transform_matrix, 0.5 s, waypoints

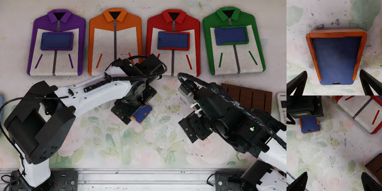R 185 -134 131, 37 29 -88, 63 -77 1, 89. L 229 33 21, -8 -5 -100, 75 -66 -2, 89. Camera 1 -2 872, 30 1 -95, 0 -100 -1
right matrix: 0.680 0.633 0.370 0.185 0.560 -0.774 0.294 -0.134 0.472 0.007 -0.882 0.131; gripper: 0.089
left matrix: 0.661 0.747 -0.079 0.229 0.745 -0.665 -0.053 0.033 -0.092 -0.024 -0.996 0.021; gripper: 0.089

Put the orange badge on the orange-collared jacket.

right matrix: 0.698 0.643 0.316 0.169 0.586 -0.766 0.263 -0.146 0.412 0.002 -0.911 0.125; gripper: 0.090
left matrix: 0.631 0.776 -0.002 0.225 0.776 -0.631 -0.003 0.020 -0.004 0.001 -1.000 0.026; gripper: 0.090
